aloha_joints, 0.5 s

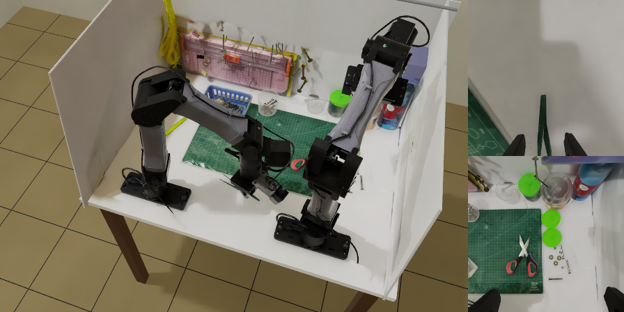R joints -13 76 99 -85 -6 -11, 270 -270 313, 48 1 -88, 0 -100 -1, 92. L joints -74 94 55 -49 0 34, 79 -30 30, 1 -2 -100, -95 32 -2, 36. Camera -547 -192 1083, 56 19 -81, 32 -95 0
[-1.295, 1.639, 0.960, -0.855, 0.006, 0.598, 0.40, -0.222, 1.319, 1.735, -1.489, -0.103, -0.193, 1.00]

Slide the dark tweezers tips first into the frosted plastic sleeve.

[-1.290, 1.702, 0.936, -0.791, 0.007, 0.602, 0.40, -0.222, 1.319, 1.735, -1.489, -0.103, -0.193, 1.00]
